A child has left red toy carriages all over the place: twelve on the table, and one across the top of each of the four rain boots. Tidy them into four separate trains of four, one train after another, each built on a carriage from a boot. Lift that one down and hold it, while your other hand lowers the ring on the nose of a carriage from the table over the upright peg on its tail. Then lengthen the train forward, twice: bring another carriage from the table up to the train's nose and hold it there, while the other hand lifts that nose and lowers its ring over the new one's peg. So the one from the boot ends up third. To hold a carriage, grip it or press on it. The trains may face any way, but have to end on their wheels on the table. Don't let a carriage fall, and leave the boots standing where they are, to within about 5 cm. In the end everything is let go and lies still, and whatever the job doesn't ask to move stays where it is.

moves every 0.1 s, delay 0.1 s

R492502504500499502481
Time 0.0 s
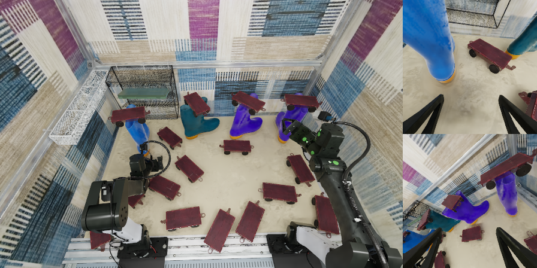C551 R590646371487525596582558496093 L430707371506551586599489500093

R484503508500499504481
R465507518500498510490
R449509527501498515500
R444508531502499518500
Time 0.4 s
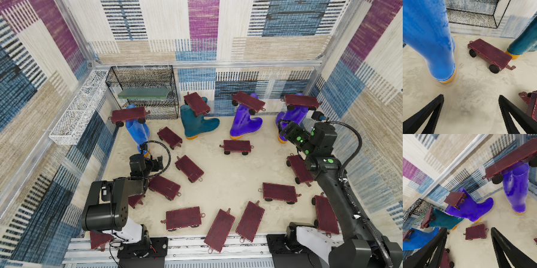C551 R582649374481527595579562498075 L430707371506551586599489500093

R448504531504501519500
R468495524505504515500
R483489517506505512500
R497484510507505508500
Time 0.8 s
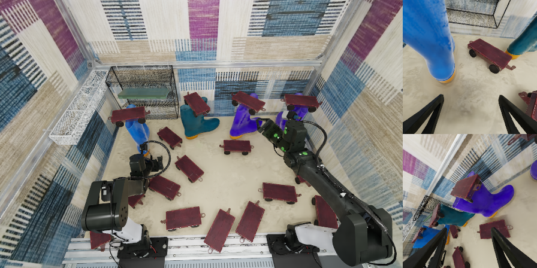C551 R564656381473527592569572499075 L430707371506551586599489500093

R502483507507504505500
R503487506506503503500
R503490505504503501500
R502492504503502501500
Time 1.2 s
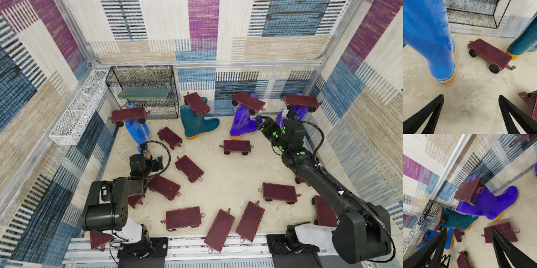C551 R563654383474523594565576500075 L430707371506551586599489500093

R502493504503502501500
R501493503503501501500
R501494502
R501495501
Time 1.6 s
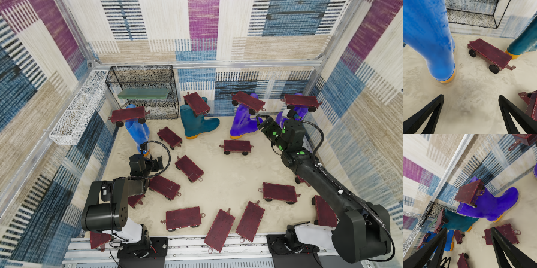C551 R564653383476521595565576500075 L430707371506551586599489500093

R501497501
hold
hold
hold
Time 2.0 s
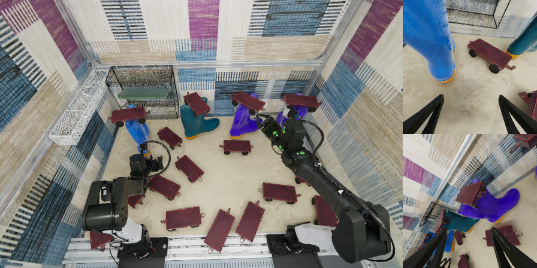C551 R564652384476520595565576501075 L430707371506551586599489500093

R498501503500501505500
R497502505500501510500
R496507513500502522500
R495511518500503533500
R492516521501503542500
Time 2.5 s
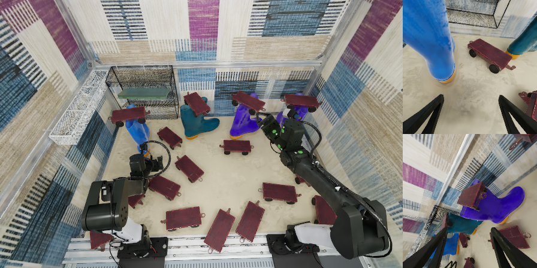C551 R563652386476516596555583500075 L430707371506551586599489500093

R491517522502503548500
R492508519504503544500
R494499515506503538500
R493490515507502526500
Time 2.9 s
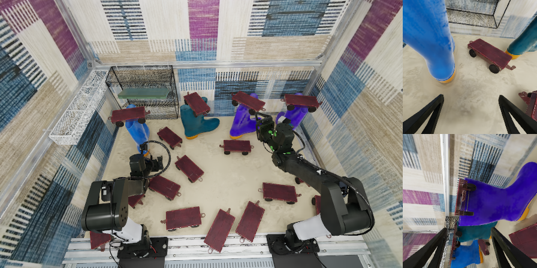C551 R561661394477508597518598496075 L430707371506551586599489500093

R493489517506501516500
R493492523504500509500
R492490527503500505500
R492489525503500503500
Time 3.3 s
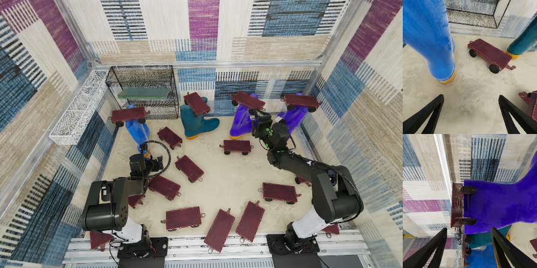C551 R559661401478501597501600499075 L430707371506551586599489500093

R493493520
R495497513
R495499507
R496499503
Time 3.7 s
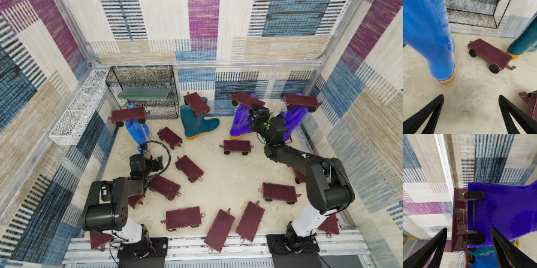C551 R558659407478499598499600501075 L430707371506551586599489500093

R497499502
R497499502
R497500501
R497501501
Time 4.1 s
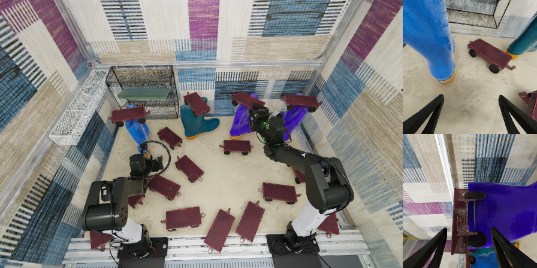C551 R557659408478498598499600502075 L430707371506551586599489500093

R498501500
R499501501500500499460
R500501500500500499460
R500501500500500499473
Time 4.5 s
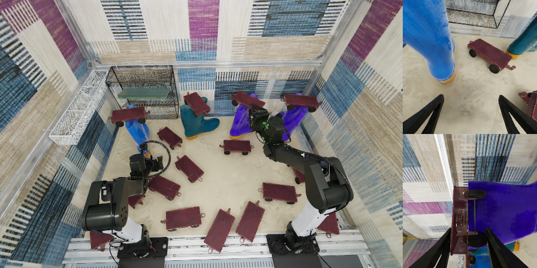C551 R557659408478498597499600502050 L430707371506551586599489500093

R500501500500500499484
R500501500500500499484
R500501500500500499484
hold
hold
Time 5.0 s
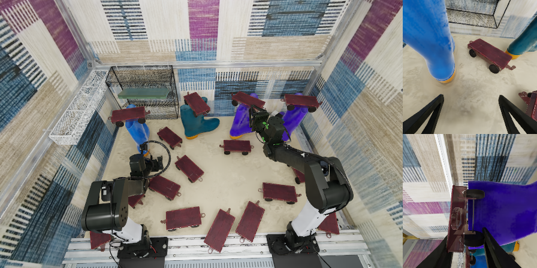C551 R557659408478498597499600502045 L430707371506551586599489500093

hold
hold
R501491498501500500490
R501482496502500501490
R501470496
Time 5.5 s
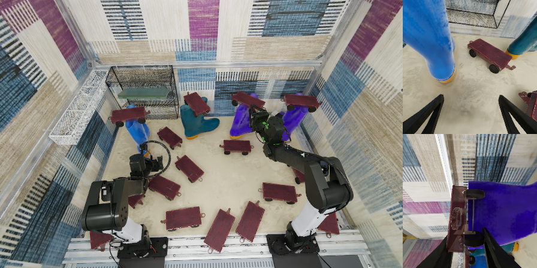C551 R557659408478498597500600502045 L430707371506551586599489500093

R501459496
R501455496502500501490
R501453496502500501490
R494457493504500502490
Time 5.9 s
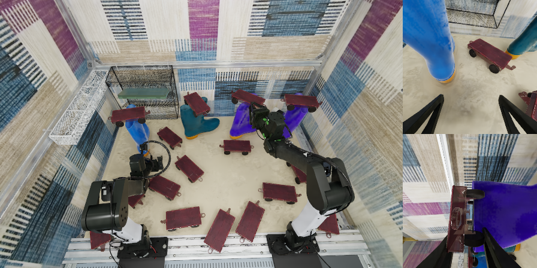C551 R556654409478501597501600499045 L430707371506551586599489500093

R486463491505501502490
R466462483508503504490
R451454478511505506490
R443446469514508510490
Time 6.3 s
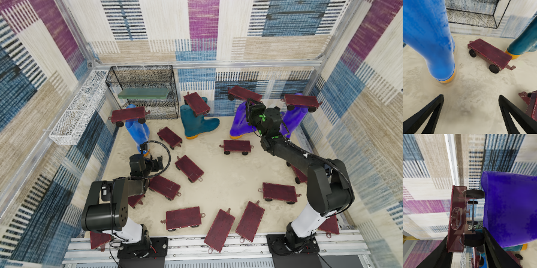C551 R548649408478500597500600500045 L430707371506551586599489500093

R445442465516510513490
R454445459515513516490
R461449456513514518490
R467457451510515520490
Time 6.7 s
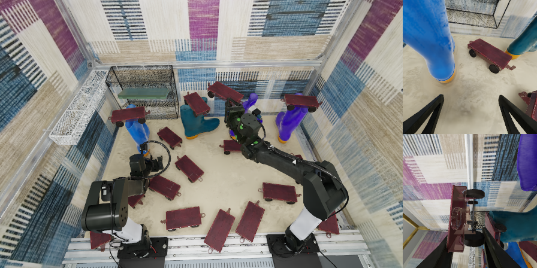C551 R523637396480488597492599511045 L430707371506551586599489500093

R469465448507515521490
R474472442503514522490
R477477438500513523490
R483486437497512522490
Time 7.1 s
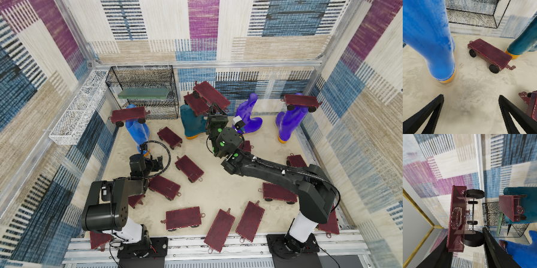C551 R505628377491480598477596518045 L430707371506551586599489500093

R485494439495511521490
R486518452493509512490 L500493501502500499500
R484538465492507504490 L501486503504499499500
R482558478492504495490 L505465509509496491500
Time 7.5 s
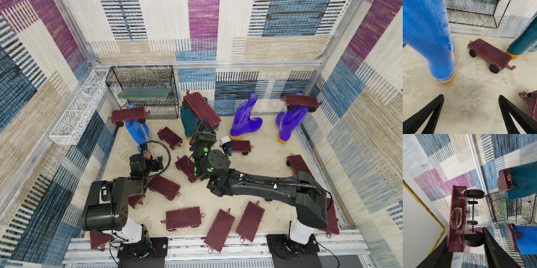C551 R495628356500483598462591516045 L430707371506551586599488500093

R480573484493501488490 L509444515513492484500
R481581485493499484490 L516422519517489474500
R480581482494497483490 L518410523519487467500
R485578478495496483490 L519419520514486462500
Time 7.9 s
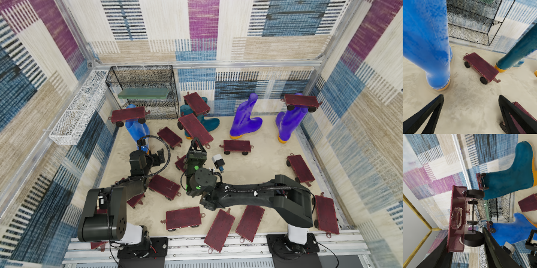C551 R488650350500491600473596509045 L434693374508539592596473503093

R489577476496495484490 L518435517509486459500
R495573476496496484490 L525447519499487464500
R498568477497496485490 L532452522493488470500
R502547483498497489490 L543456523485490482500
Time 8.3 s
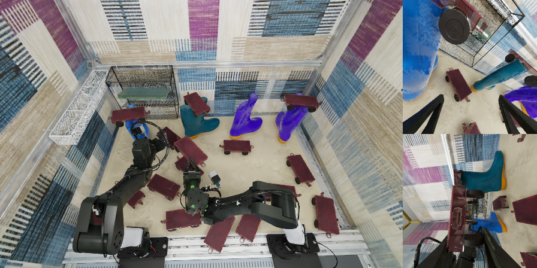C551 R484676342494497600492600503045 L444672381510527596580441508093

R504530489499498493490 L549471521476490492500
R505512496 L550490507468491503500
R504505499 L548500493464491510500
R504505499 L538511471463491515500
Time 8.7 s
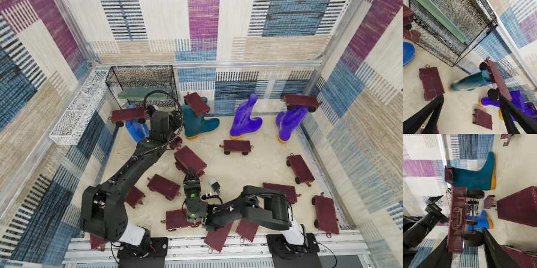C551 R483685339491498600498600502045 L465654390512539591574435518093

R504506499 L530516458463490518500
R503507499 L516539441460488519500
R503507499 L506555432458486519500
R503506499 L493562422458483521500
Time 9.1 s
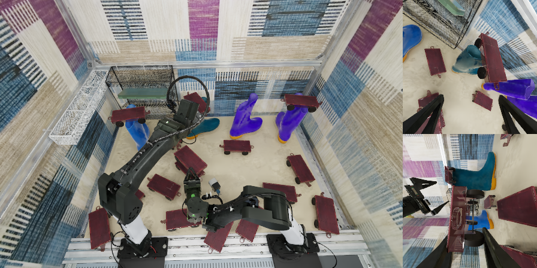C551 R484685339491498600498600502045 L482654381504566575579452538093

R502504500 L486556418460481523500
L482536429469483522500
L478519443478485520500
L476506464487489515500
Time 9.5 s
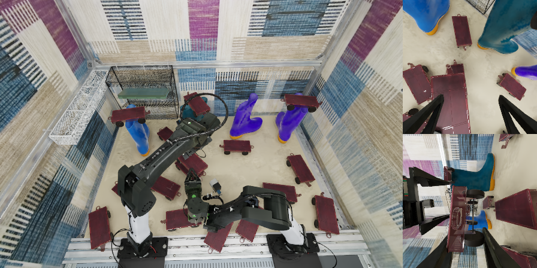C551 R485686338491499600500600501045 L485670360484587546580484558093

L478499479494492511500
L483496489497495509500
L487495493499497507500
L489495495499498506500
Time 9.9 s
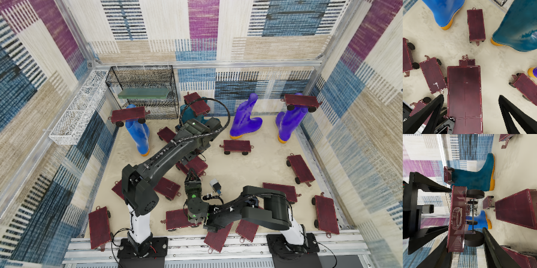C551 R485686338491499600500600501045 L482671355476589538576493564093

L491496496499498506500
L493497497499499505500
L495499498499499504500
L497501498
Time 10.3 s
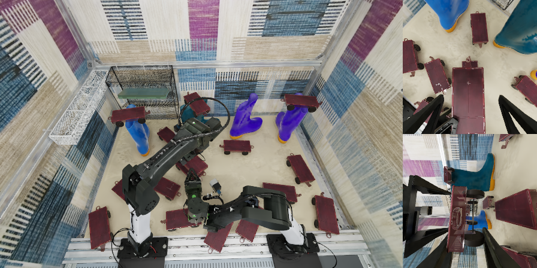C551 R485686338491499600500600501045 L480670354472588538575496566093

hold
hold
hold
hold
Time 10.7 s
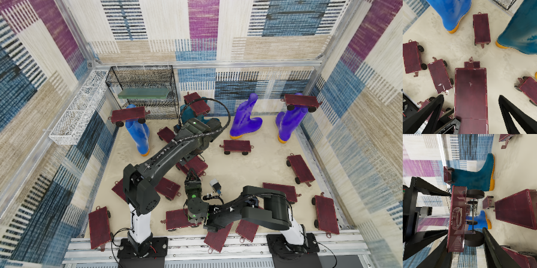C551 R485686338491499600500600501045 L480670353469588537575499566093

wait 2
L501503501
L500506502498500499500
L500514502
L500521503497500499500
L500527502497500499500
L501527501498500498500
L501525502499500497500
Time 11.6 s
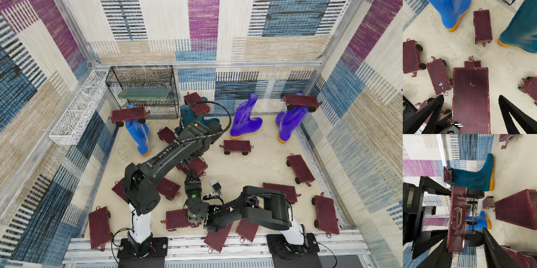C551 R485686338491499600500600501045 L480675353468588535575501566093

L501521502499500496500
L501514502500500496500
L501509502500500496500
L500505501500500496500
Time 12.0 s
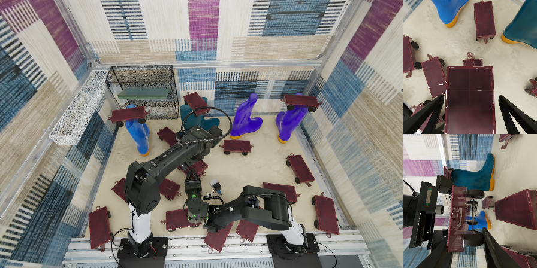C551 R485686338491499600500600501045 L480681353468588534575502566093

L499503500500500496500
L498502499499500497500
L498501499499500497500
L498500499499500497500
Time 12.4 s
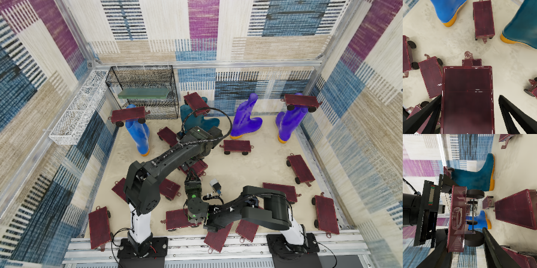C551 R485686338491499600500600501045 L481682354468588535575501566093

L498500499499500497500
L497500498499500497474
L498498498500500498474
L499496499500500498486
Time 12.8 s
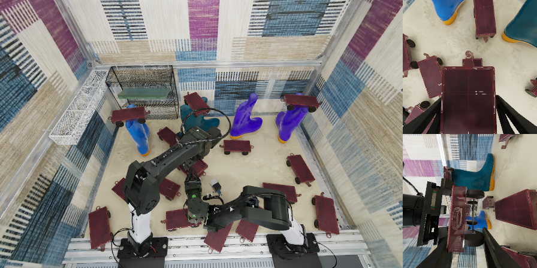C551 R485686339491499600500600501045 L480684354469589533575501567078

L500495500501500499493
L501495500501500499493
L501496500501500499493
L500496500
L500496500
L500496500
L501496500
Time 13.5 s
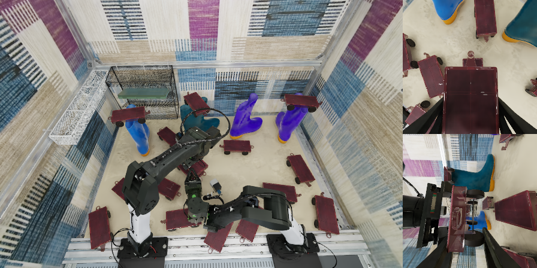C551 R485686339492499600501600501045 L480683354469589533575501567075

L500497500
L500497500
L500497500
L501497500
R499500500500500501523 L501497500
R499500500500500501523 L501497500
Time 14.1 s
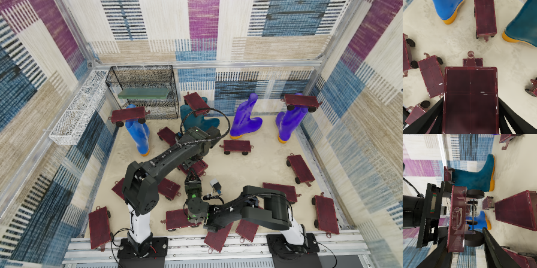C551 R485686339492499600500600501047 L480683354470589533575500567075

R500500500500500500517 L500498501
L500504501
L500509501498500503490
L500509501498500503490
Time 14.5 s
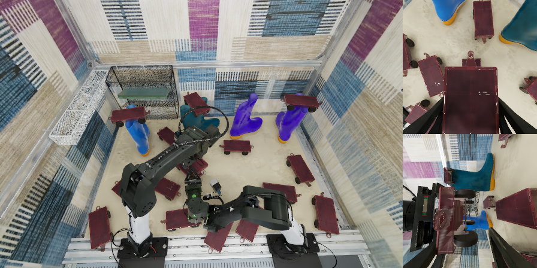C551 R485686339491498600497600501066 L480680353472589535575497567075

L500509501498500502490
L500508501498500502490
R500500495 L500507501
R501498490 L500505501
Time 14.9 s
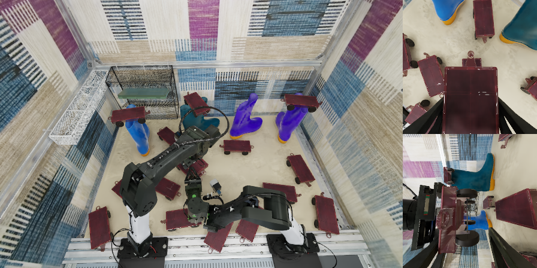C551 R485686339491499600498600501066 L480681353472589535575498567075

R503493477500500501500 L500502501
R506488465500500503500
R515474464499500507500
R524459470499501511500
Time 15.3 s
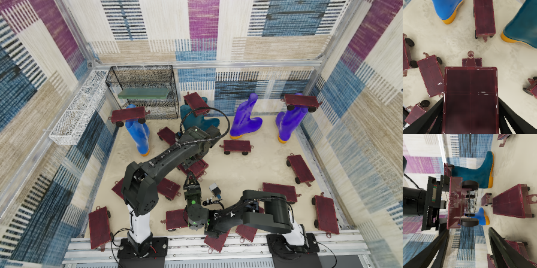C551 R484686331488499599501600501066 L480682354471589534575499567075

R536464488496500508526
R543479502494498502526
R549501510492494493514
R549515514491490488500
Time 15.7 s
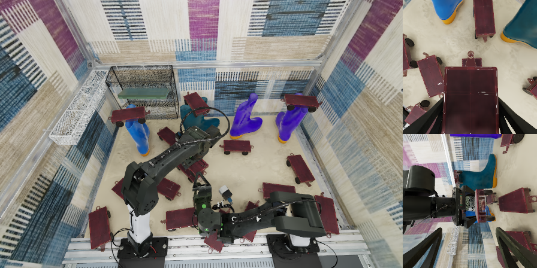C551 R494674325485501599495600498092 L480682354471589534575499567075

R552522518490488484500
R551522517489486482500
R551520516489485481500 L506500500501506500490
R551521514490484480500 L513500500501512500490
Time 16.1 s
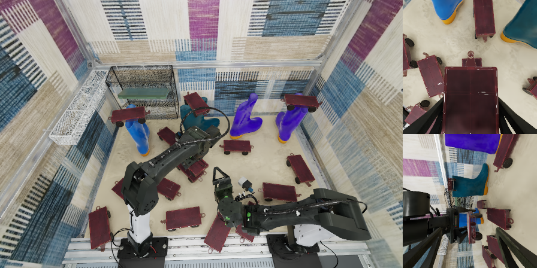C551 R513678331477513596510599489092 L480682354471589534575499566075

R553527514490483474500 L532504501501526500490
R553533514489481470500 L548509501502539500490
R552537513488480467500 L564513499502550499490
R549542510487479466500 L572511500502555498490
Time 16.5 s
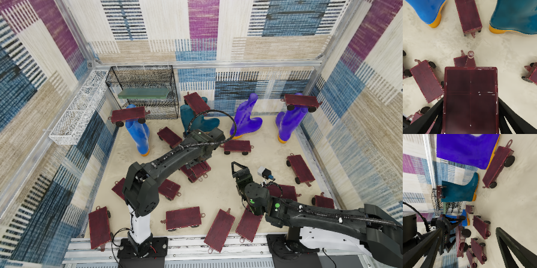C551 R535682339472527592530593482092 L487685354477589539589503546075

R545543506485478467500 L575506503503558495490
R542541503485477469500 L578504504504559494490
R540531502487476473500 L579507502503561495490
R539519503490476476500 L582508501503562495490
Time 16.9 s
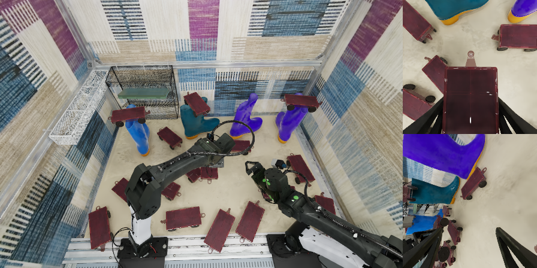C551 R556694344474550583559576473092 L506689354500590544600503494075

R540508507493475478500 L584511500502563495490
R541500512496475479500 L587509500502563494490
R548499516497474477500 L586503499503562492490
R554501518497472475500 L585499496503561491490
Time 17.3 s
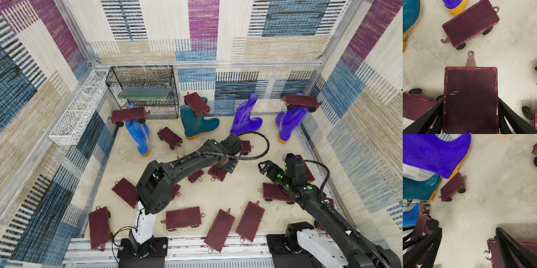C551 R575699347477566572577557473092 L526695356522592533581502441075

R560502520498471473500 L576498492502556491490
R564500522500471472500 L568500490501552492490
R566500523502471471500 L555501485500545494490
R568501524502471470500 L546502483499539495490
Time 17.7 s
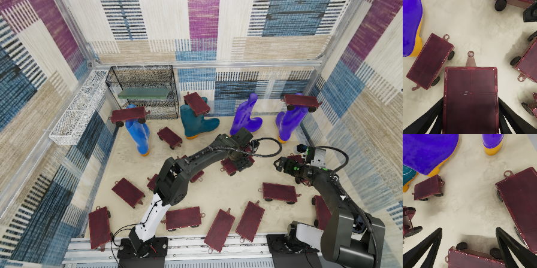C551 R598702353481577561593535485092 L546697359540590519542500409075

R563502522503474472500 L536503481498532496490
R558501520503476475500 L531502482497527496490
R538500514503482482500 L524504482498521495490
R523497510503487488500 L520505483498517495490
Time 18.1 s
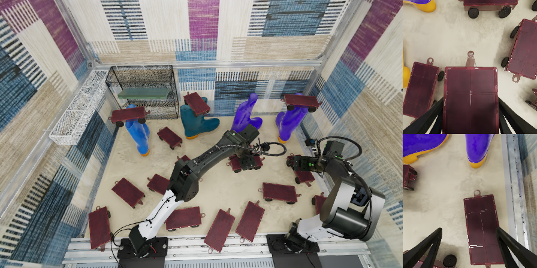C551 R619704359488581557599511506092 L556698359545589508516501401075

R509496507503492493500 L514527482497512496490
R506495506503496496500 L515547486496509496490
R505495506503498498500 L514551488497507496490
R505495506 L519530493500505492490
